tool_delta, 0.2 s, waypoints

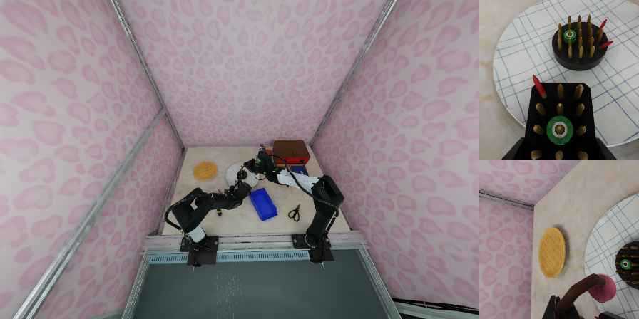R 34 699 546, -66 45 60, 56 83 0, 8. L -15 824 448, 0 63 78, 100 5 -5, 48. Camera 887, 0 77 64, 100 1 0

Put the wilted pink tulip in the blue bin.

R528506476493511491496 L500500500500500500488
